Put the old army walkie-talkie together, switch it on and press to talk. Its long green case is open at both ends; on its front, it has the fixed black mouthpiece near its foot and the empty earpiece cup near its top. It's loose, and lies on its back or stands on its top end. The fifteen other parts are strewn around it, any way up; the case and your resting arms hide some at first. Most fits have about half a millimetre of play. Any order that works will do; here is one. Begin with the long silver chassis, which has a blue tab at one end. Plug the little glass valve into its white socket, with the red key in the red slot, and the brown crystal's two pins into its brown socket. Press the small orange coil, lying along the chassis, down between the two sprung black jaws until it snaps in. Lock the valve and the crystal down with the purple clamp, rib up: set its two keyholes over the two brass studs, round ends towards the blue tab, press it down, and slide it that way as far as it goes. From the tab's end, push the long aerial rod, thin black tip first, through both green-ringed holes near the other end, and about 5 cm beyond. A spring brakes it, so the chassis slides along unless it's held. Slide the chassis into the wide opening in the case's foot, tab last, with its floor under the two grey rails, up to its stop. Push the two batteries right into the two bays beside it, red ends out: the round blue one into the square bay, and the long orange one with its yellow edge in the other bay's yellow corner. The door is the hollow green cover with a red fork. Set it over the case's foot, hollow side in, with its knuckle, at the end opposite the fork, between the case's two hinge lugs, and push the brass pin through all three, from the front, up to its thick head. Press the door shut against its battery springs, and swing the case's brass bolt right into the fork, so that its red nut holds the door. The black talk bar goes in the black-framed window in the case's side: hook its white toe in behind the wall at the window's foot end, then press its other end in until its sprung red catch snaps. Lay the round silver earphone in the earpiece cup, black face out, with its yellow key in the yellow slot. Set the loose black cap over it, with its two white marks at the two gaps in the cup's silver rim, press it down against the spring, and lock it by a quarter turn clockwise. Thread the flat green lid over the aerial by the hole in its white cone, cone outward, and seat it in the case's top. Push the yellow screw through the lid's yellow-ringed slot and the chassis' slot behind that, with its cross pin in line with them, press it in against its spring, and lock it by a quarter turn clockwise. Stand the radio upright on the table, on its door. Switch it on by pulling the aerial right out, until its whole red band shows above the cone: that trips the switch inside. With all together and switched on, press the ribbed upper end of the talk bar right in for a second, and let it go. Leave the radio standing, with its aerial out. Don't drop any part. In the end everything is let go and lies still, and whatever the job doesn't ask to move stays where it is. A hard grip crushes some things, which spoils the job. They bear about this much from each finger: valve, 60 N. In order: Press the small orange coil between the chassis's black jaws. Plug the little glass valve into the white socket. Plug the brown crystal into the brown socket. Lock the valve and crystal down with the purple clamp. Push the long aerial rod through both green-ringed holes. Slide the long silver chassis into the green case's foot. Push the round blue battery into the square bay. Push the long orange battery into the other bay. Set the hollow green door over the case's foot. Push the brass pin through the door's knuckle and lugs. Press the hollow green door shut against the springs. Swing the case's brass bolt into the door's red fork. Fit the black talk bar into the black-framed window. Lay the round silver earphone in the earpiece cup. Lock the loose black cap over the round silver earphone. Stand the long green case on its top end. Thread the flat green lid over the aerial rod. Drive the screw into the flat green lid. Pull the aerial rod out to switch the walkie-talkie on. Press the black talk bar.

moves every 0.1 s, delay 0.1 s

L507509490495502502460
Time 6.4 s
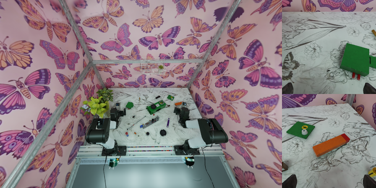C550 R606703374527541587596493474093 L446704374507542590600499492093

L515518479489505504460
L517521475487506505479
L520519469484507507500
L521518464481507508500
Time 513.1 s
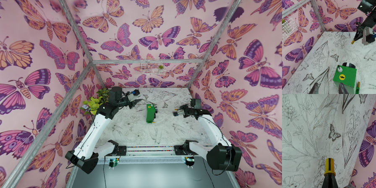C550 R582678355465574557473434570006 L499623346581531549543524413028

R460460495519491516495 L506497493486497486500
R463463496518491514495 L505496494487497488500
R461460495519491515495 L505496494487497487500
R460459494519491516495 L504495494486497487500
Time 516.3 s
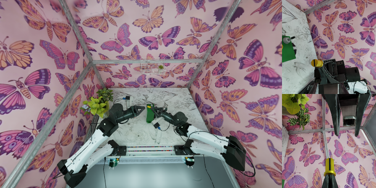C550 R518638335413482546515402490006 L504632330585517549532408476028

R505477495505500507495 L501496500488494489500
R504482497504500505495 L500495502493495492500
R502488498502500504495 L499494505498496495500
R500494500 L500494504501497496500
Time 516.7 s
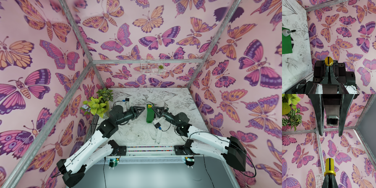C550 R520633334414475545521403486006 L504632329585517550526404488028

L500494503502498497500
L500494503502498498500
R500502501 L500494502
R499503501 L500496502
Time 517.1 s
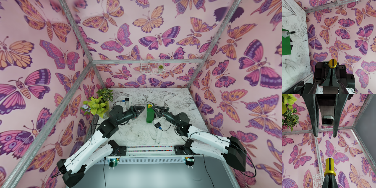C550 R520632334415474545522404485006 L504631330584515552524404488028

R499503501 L500497501
R499503501
R500503501
R499503500
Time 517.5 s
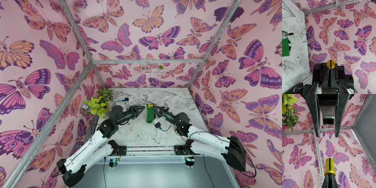C550 R520632334415474545522404486006 L504631330584514552524404487028

R499503500
R500502501
R499503501 L508499505500502501500
R499503500 L516499510500503501500
R499502500 L515496508501503500500
R500502500 L516497509
R500502500 L513494506502502500500
R500502500 L512491506503502499500
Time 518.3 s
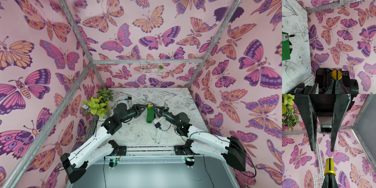C550 R520632334415474545522403486006 L509634334584518551526404490028

L510489505503502499500
L509491504503502499500
L509493503502502499500
L510494503
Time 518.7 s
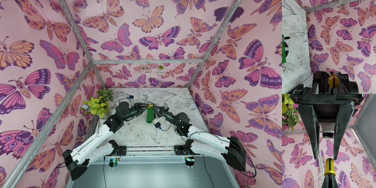C550 R520632334415474546522403486006 L512633336585517550526404489028

L510494504
L509493504
L507492503
L504492502
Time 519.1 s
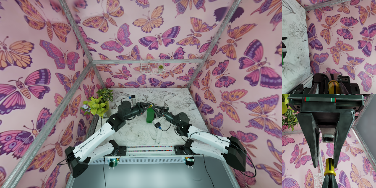C550 R520632334415474546522403486006 L514634337585517549526404489028

L502492501
L501492501
L501493500
L501493500
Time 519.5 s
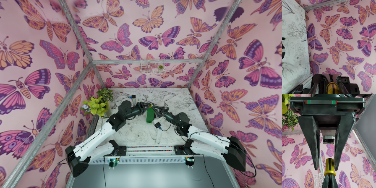C550 R520632334415474545522403486006 L515633337586517549525404489028

L501495500
L501497500
hold
hold
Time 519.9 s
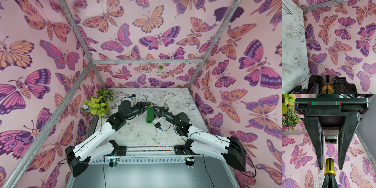C550 R520632334414474545522403486006 L515631337586516549525404488028

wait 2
L500500500500500500472
L500501500500500500472
L500500500501500500488
L500500500501500500488
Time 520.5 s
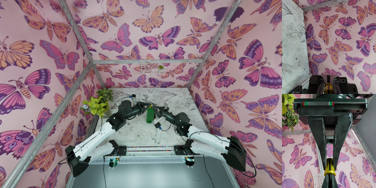C550 R520632334415474545522403486006 L515632337586516549525404488012

L500500500501500500488
hold
R500500501500500500514
R500499500500500500513
R500499500500500500510
hold
R506501498
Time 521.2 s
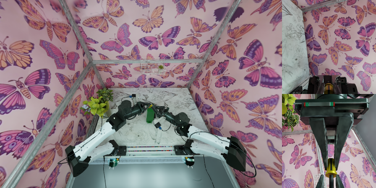C550 R520632334414474545522403486018 L515631337586515549525404486012

R511502495 L500502500
R514504493 L500502500
R510505496 L500502500
R507507499 L500502500
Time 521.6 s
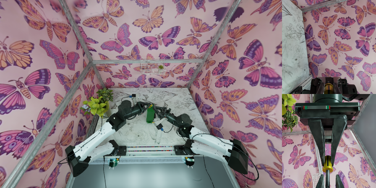C550 R523631331415472544523404485018 L515631337586515549525404486012

R506508499 L500502500
R507508499 L500502500
R509506498 L500502500
R508506498 L500502500
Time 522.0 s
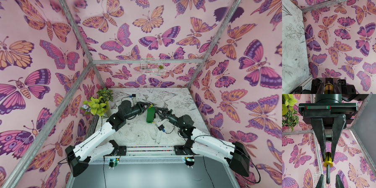C550 R525632330414473544523404485018 L515631337586515549525404486012

R507508499 L500502500
R504507500 L500502500
R502506502 L500502500
R500505502 L500502500
